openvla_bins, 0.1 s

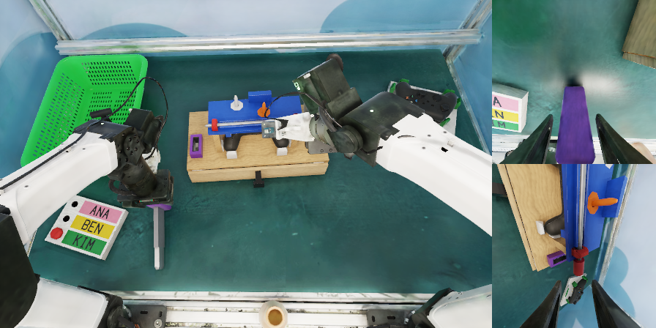R 143 -87 628, 1 -20 98, -8 -98 -20, 41. L -203 86 697, 6 51 86, 100 -9 -1, 59. Camera 708, -5 -47 -88

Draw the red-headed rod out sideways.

128 126 135 128 128 128 113 128 127 126 129 128 127 169
